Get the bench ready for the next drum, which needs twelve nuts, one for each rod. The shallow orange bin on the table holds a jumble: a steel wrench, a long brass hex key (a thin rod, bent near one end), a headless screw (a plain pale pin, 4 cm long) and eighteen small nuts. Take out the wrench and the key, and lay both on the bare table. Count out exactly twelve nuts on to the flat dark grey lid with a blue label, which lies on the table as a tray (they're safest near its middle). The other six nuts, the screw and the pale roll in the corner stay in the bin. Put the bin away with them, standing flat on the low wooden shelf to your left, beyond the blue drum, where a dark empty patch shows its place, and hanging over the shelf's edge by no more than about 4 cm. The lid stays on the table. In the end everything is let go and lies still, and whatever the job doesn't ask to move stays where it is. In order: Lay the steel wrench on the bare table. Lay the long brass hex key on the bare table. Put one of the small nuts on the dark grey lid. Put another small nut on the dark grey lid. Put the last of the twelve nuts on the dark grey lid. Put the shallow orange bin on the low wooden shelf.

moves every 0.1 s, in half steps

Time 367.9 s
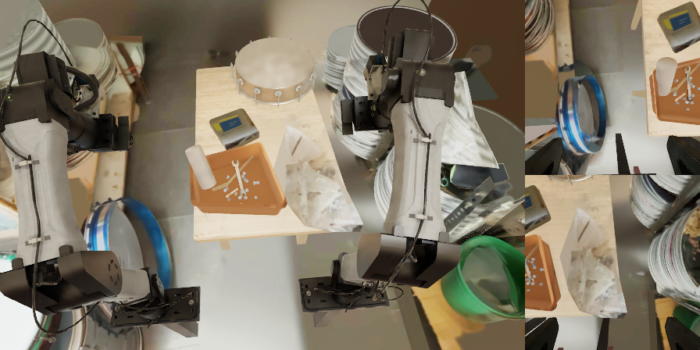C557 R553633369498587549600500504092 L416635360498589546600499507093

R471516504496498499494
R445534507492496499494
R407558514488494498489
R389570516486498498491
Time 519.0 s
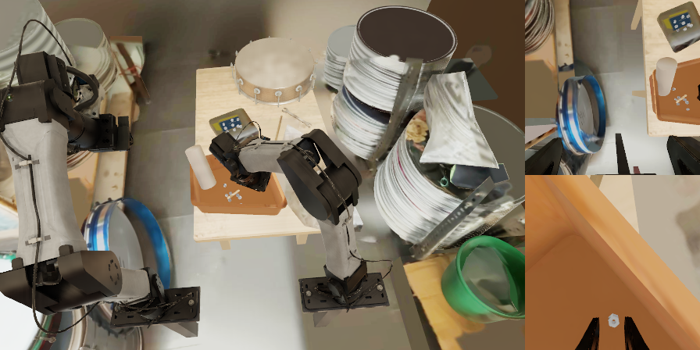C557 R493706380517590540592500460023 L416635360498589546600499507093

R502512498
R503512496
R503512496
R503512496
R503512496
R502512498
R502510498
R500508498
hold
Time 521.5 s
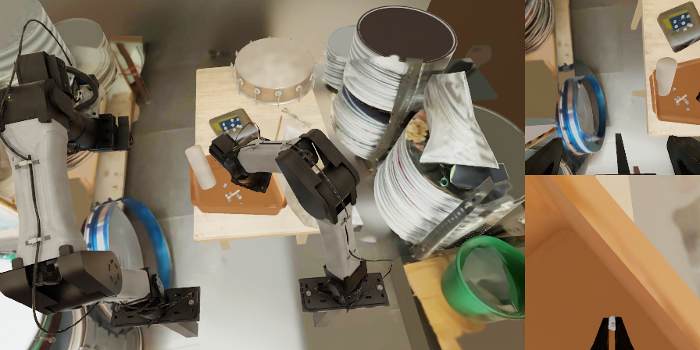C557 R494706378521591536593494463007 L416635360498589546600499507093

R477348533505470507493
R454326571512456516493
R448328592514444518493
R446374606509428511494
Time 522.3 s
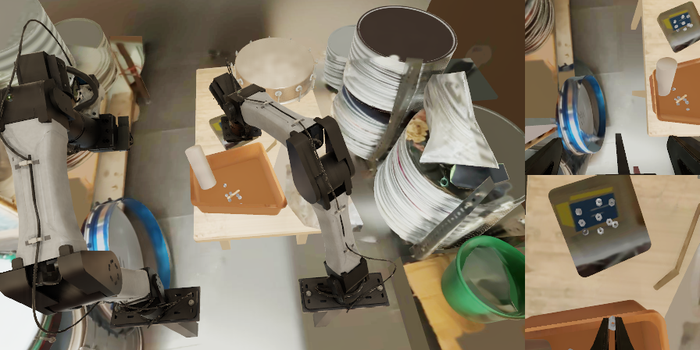C557 R481684406492591541598499521007 L416635360498589546600499507093

R434542602504418503493
R445546582505438505493
R455544563505452507493
R468522544505466507493
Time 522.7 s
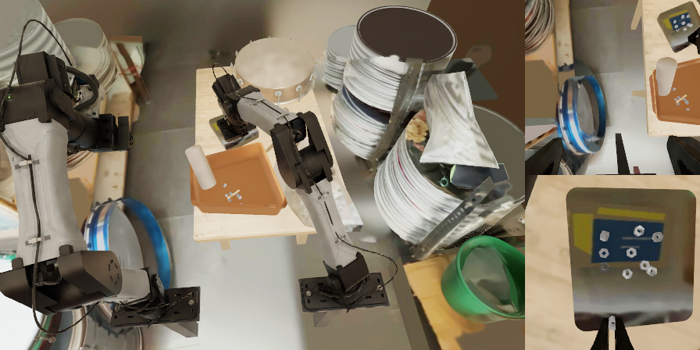C557 R474699418483592535588498547007 L416635360498589546600499507093

R475502537507474509493
R482486532509482509493
R484478530509486511493
R491476523507490509493
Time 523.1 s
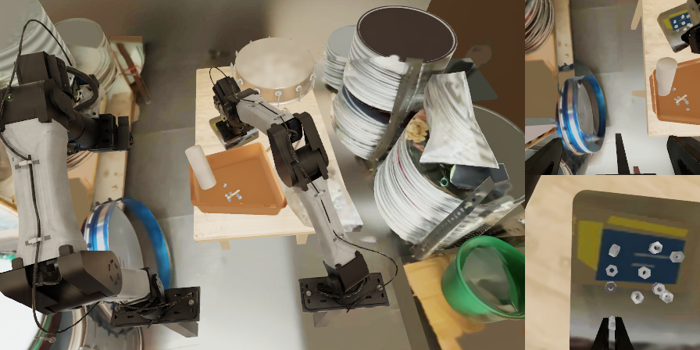C557 R472703420480591535585498553007 L416635360498589546600499507093

R493476519505492509493
R494476517505494507517
R494474517505496507517
R494474515505496507513
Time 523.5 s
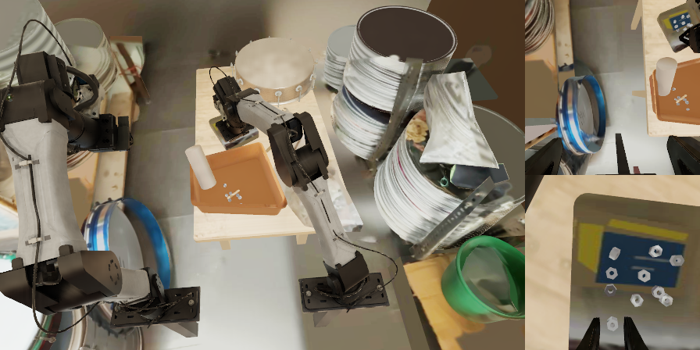C557 R471703421479591535584499554022 L416635360498589546600499507093

R494474515505496507500
R494474515503496506500
R494474515503496506500
R494474515505496507500
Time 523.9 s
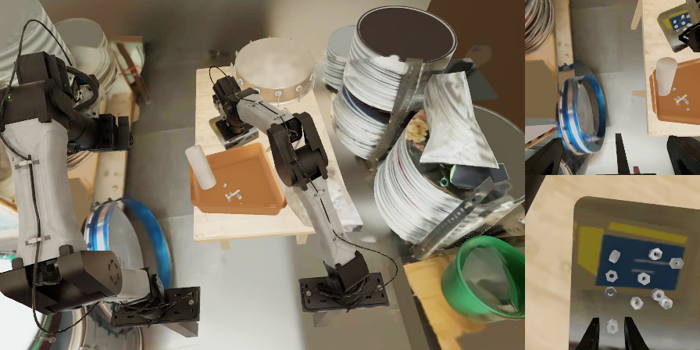C557 R471703421479591535584499554023 L416635360498589546600499507093

R496474512503496506500
R496476512503496506500
R496474512503496506500
R496474512503496506500
R496474512503496506500
R496474512503496506500
R496474512503496506500
R498476512503496506500
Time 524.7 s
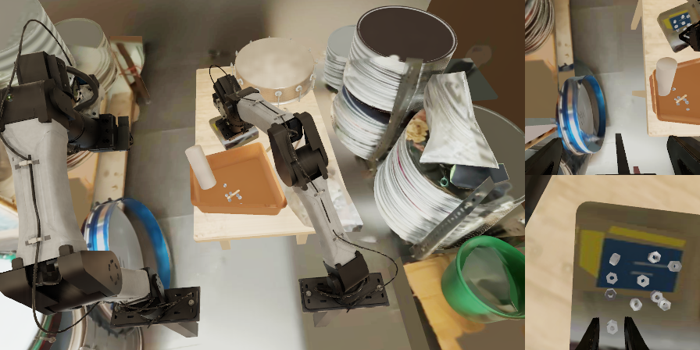C557 R471701422477591536584499555023 L416635360498589546600499507093

R499482508503496504500
R499488504
R496488501
R496488501
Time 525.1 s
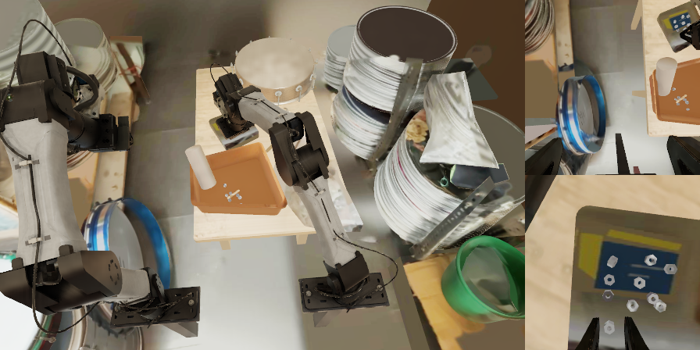C557 R471701422476590536583500556023 L416635360498589546600499507093

R496488501
R498488502
R498488502
R498488502
R498488502
R498488502
R498488502
R498488502
R499460492498506500500
R498432482492512499500
R496398455486526498500
R492378434484538500500
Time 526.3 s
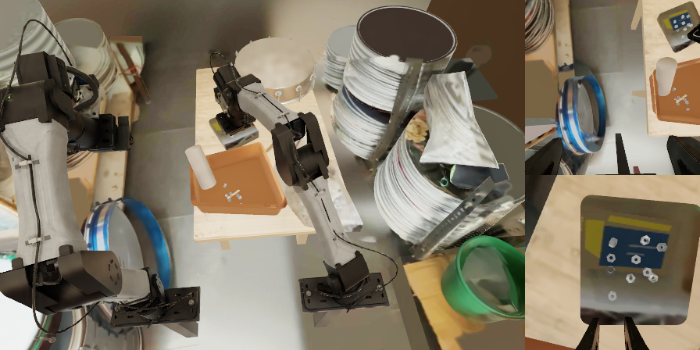C557 R473693416482595527586503551023 L416635360498589546600499507093

R489398398480546497500
R484408379482550498500
R489428365484552498500
R499452355480554495500
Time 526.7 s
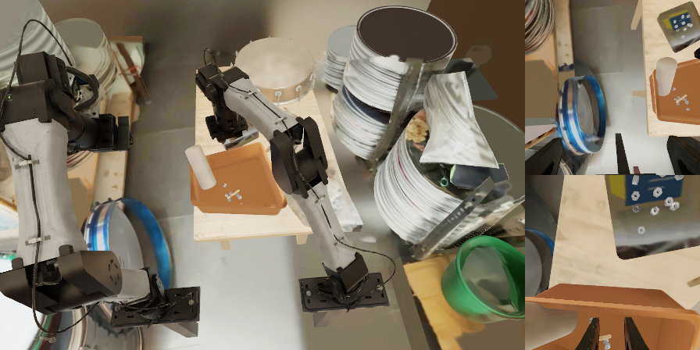C557 R471682396489598516594506533023 L416635360498589546600499507093

R510480346475556493500
R510498344471558490500
R511532354471558490500
R507558368471558492500
